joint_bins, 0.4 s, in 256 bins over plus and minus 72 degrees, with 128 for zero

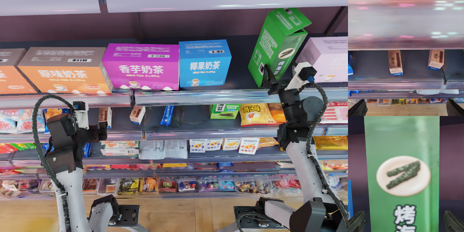R joints -6 69 58 33 -15 8, 397 -308 380, 91 17 37, 19 -98 -2, 93. L joints 20 51 65 -49 16 10, 270 358 212, 83 1 -56, 2 -100 1, 93. Camera -123 33 837, 57 2 -82, 1 -100 -2

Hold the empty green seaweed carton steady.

131 138 135 130 131 127 255 128 128 128 128 128 128 255
